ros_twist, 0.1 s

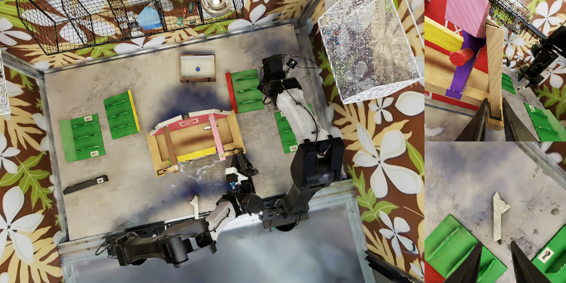R 471 -366 48, 27 -29 -92, -75 -66 -1, 44. L 244 -166 89, 100 4 -1, 4 -87 50, 25. Camera 248 -70 867, 8 -2 -100, -21 -98 0

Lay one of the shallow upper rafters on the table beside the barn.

right_twist: {linear: {x: 0.013, y: -0.008, z: -0.021}, angular: {x: 0.00, y: 0.00, z: 0.00}}
right_gripper: {position: 0.044}
left_twist: {linear: {x: 0.000, y: 0.000, z: 0.000}, angular: {x: 0.00, y: 0.00, z: 0.00}}
left_gripper: {position: 0.025}
